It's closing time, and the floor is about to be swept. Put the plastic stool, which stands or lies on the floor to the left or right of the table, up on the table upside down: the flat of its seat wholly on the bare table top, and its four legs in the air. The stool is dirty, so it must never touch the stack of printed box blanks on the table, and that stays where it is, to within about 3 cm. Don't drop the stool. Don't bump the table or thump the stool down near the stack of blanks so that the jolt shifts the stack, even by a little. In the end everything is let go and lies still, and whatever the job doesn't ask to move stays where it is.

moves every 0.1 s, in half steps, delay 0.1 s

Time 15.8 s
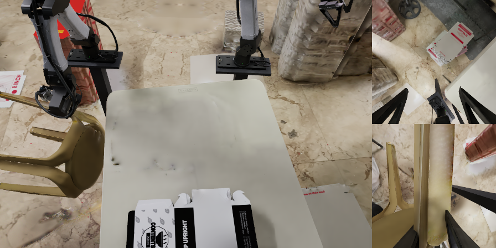C553 R383737444468594514530496595034 L623636458538588470438499421092

R477486488493506515490
R486498505503502510490
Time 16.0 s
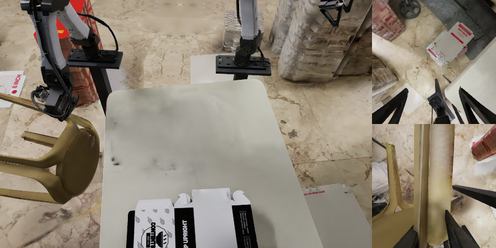C553 R380734439464593509532504595034 L623636458538588470438499421092

R495502511505500506490
R499504510
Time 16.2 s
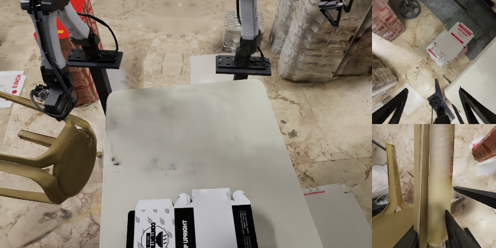C553 R379734439462592509533505594034 L623636458538588470438499421092

R501504508
R501504508
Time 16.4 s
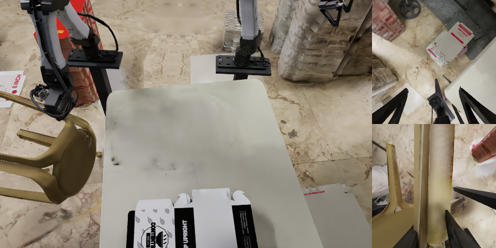C553 R379734440461592509533505594034 L623636458538587470438499421092

R501504508
R501504508
R501504506
R501504506
R501504506
R497478494500492502490
R496450482500484504490
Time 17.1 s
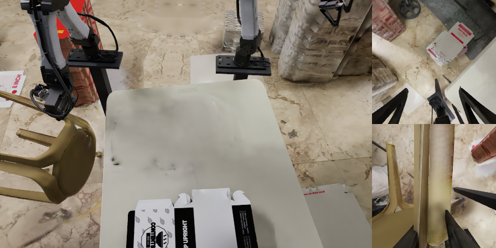C553 R379733440461592509533504594034 L623636458538587470438499421092

R492408463497470508490
R488372433487460509490
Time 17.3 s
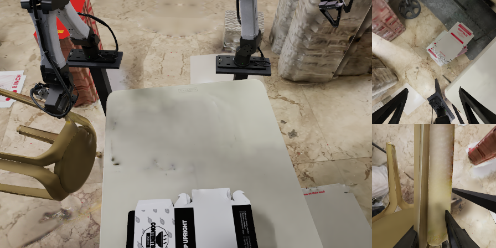C553 R379731443461591514531499595034 L623636458538587470438499421092

R485348403477454512490
R487380403473464511490
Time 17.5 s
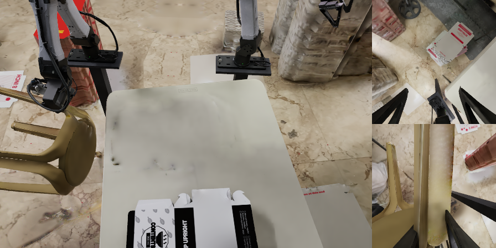C553 R378724442459590512522497598034 L623636458538587470438499421092

R489378409475464510490
R493370428481462510490
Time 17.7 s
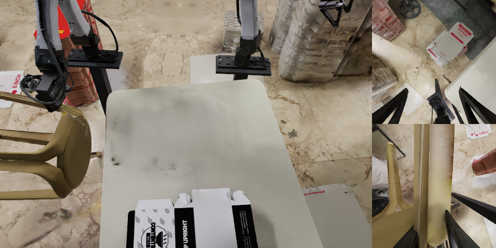C553 R377715435455589502513504599034 L623636458538587470438499421092

R496352438485456511490
R498336434481450512490
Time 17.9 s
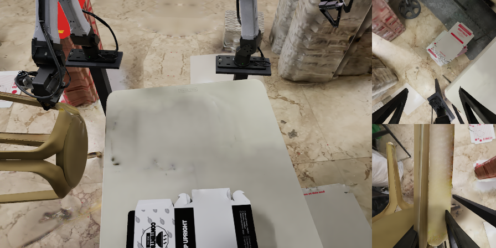C553 R376707433453589499506504600034 L623636458538587470438499421092

R500370432477462508490
R501362428471462507490
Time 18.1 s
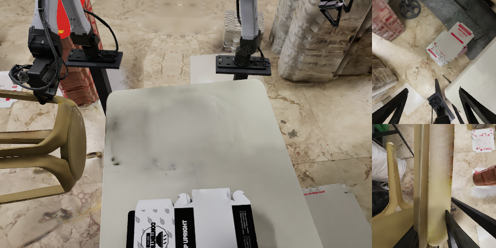C553 R376700433452588497497502600034 L623636458538587470438499421092

R506350435471462507490
R509328443471456509490
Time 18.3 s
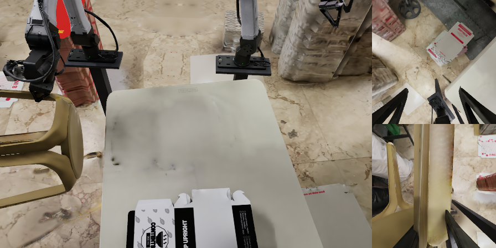C553 R375691429451586488487506599034 L623636458538587470438499421092

R509358447472464505490
R515350444468462505490
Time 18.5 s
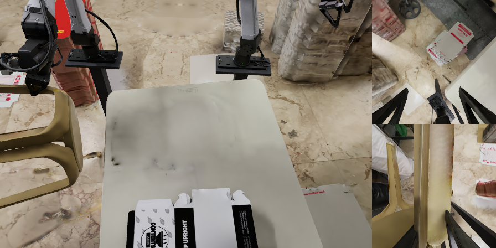C553 R375682427450585483477506597034 L623636458538587470438499421092

R521340448466458503490
R534324453466450503490
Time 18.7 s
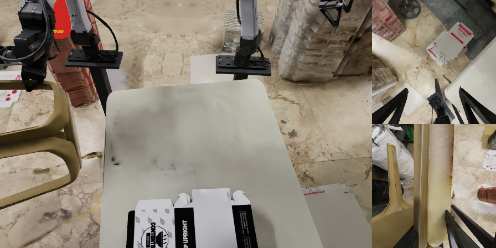C553 R375675425449583477470508595034 L623636458538587470438499421092

R534354455466458499490
R544352452461454496490
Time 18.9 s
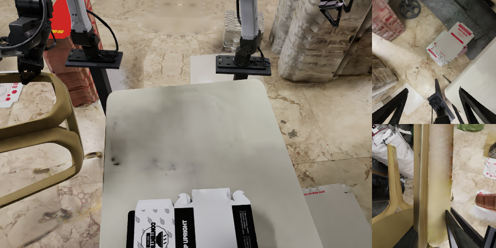C553 R375666424449581471461508592034 L623636458538587470438499421092

R560356452465450491490
R572346453465442491490
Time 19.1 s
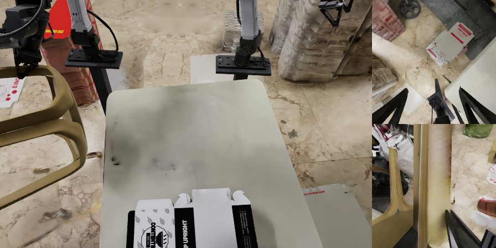C553 R375659423450579465453509588034 L623636458538587470438499421092

R566370458465450489490
R578374456464448485490
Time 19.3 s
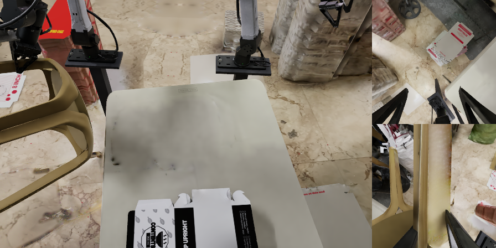C553 R378652421453578460444509583034 L623636458538587470438499421092

R589376459466444485490
R604374456466436485490
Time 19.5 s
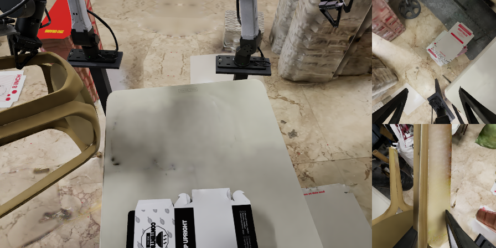C553 R380647420456577454437510577034 L623636458538587470438499421092

R616376453466432483490
R601400460470444481490
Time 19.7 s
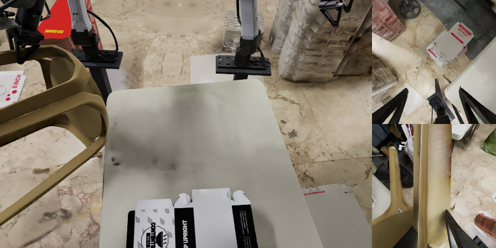C553 R384641418460575448429510569034 L623636458538587470438499421092

R605410464474444478490
R609416466476442478490
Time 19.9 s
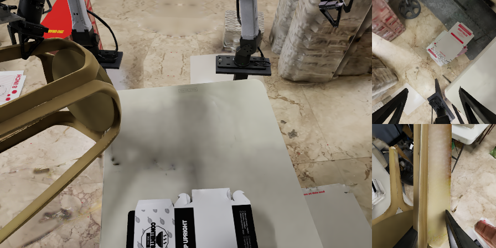C553 R389636416466574442421512561034 L623636458538587470438499421092

R595424469478450480490
R609424466478444476490
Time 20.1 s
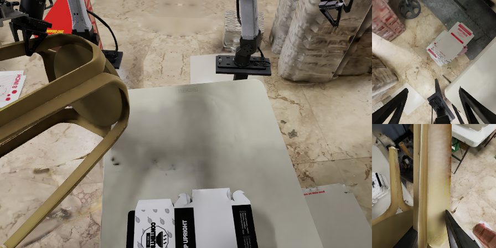C553 R393633416470574439416511554034 L623636458538587470438499421092

R622424468479440474490
R610432472479446474490
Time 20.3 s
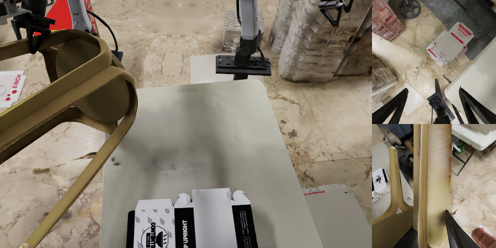C553 R397631415475573436412510546034 L623636458538587470438499421092

R620430477479442472490
R631428480481438472490
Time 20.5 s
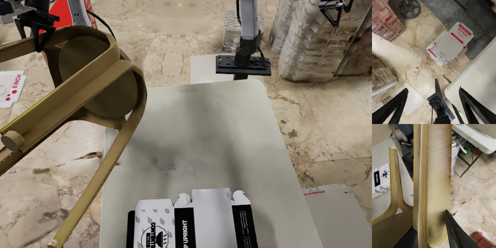C553 R402629414481573434408510538034 L623636458538587470438499421092

R617430481481446472490
R627432488483440469490
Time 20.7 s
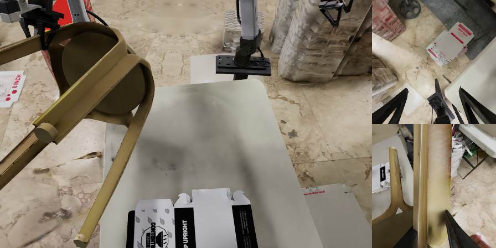C553 R406627413486573433405510530034 L623636458538587470438499421092

R634432493485436469490
R622436495487444469490
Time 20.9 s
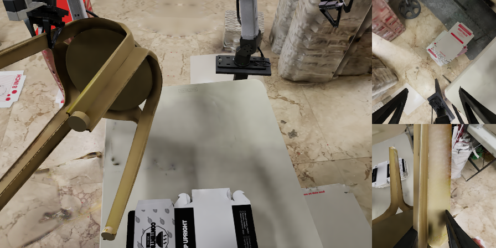C553 R411625412492572431403510522034 L623636458538587470438499421092

R633436500487438467490
R641434505489436465490
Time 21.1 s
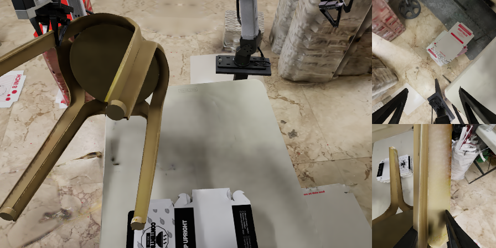C553 R416624412498573431401510513034 L623636458538587470438499421092

R629438508489442467490
R638438511491438465490
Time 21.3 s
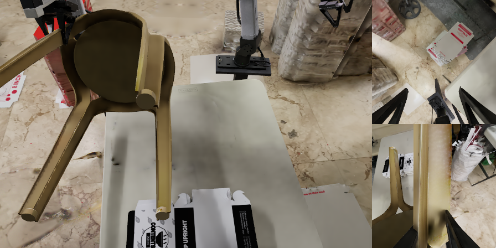C553 R422622411504573431401510504034 L623636458538587470438499421092

R644440515491434465490
R632444514493440465490
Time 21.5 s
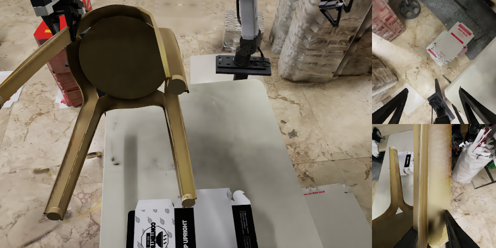C553 R427621412510573432401510496034 L623636458538587470438499421092

R640448515493436465490
R648448518495432464490
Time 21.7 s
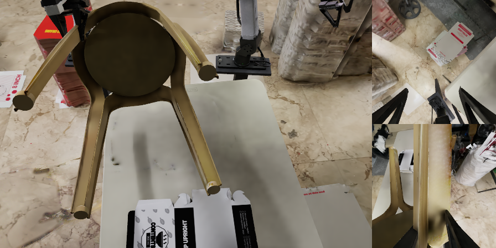C553 R433620411516573433401510487034 L623636458538587470438499421092

R636450519495438464490
R644454519496434462490
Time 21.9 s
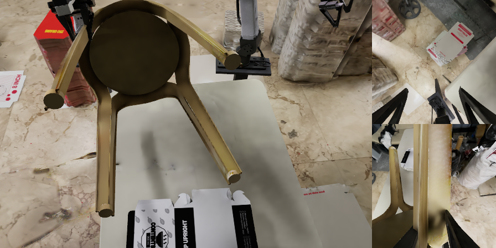C553 R438620410522572435403509478034 L623636458538587470438499421092

R648456516496432462490
R640454515494436462490
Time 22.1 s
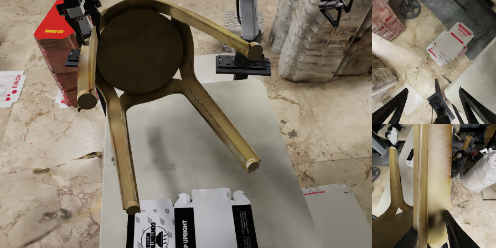C553 R444620410527573437405509470034 L623636458538587470438499421092

R644458513494434462490
R646460510494432462490
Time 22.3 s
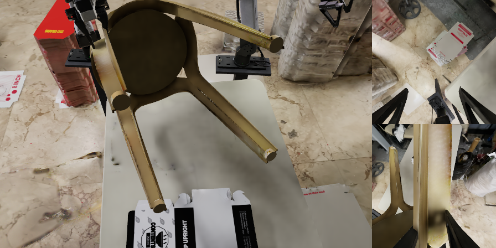C553 R450622408532573440408509462034 L623636458538587470438499421092

R643458509492434463490
R645464504492434463490
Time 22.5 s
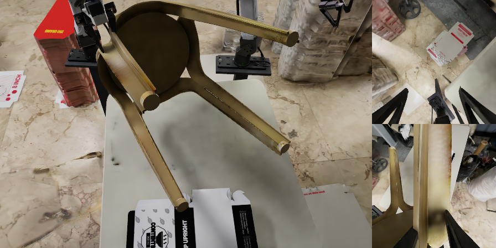C553 R456623406537572442412508454034 L623636458538587470438499421092

R643468505494434462490
R643468503494432462490
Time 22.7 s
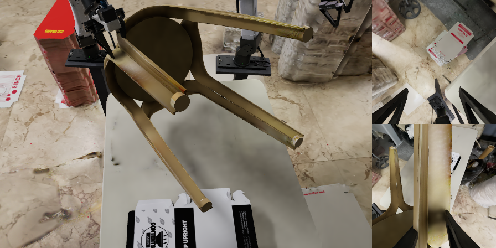C553 R463625402541572444416507447034 L623636458538587470438499421092

R620460515496440462490
R616460515494440460490
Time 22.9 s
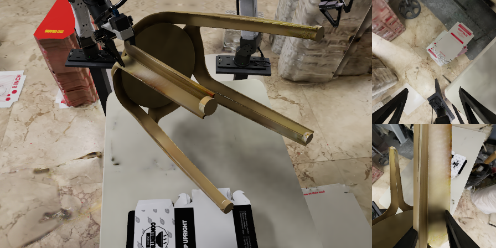C553 R469628398545571446420506440034 L623636458538587470438499421092

R618458513494440458490
R629460504492436459490
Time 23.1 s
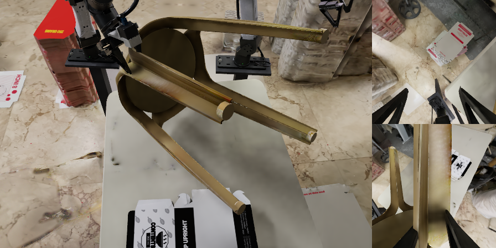C553 R472631395548571448423505436034 L623636458538587470438499421092

R616458517496442458490
R611464524498440460490
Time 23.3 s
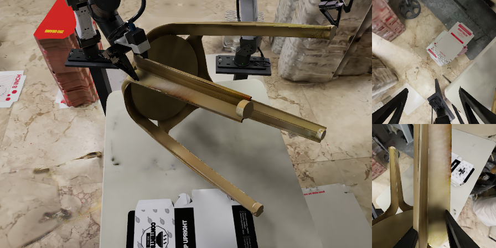C553 R477633391552569449427503431034 L623636458538587470438499421092

R605460526498442460490
R605454524496442458490
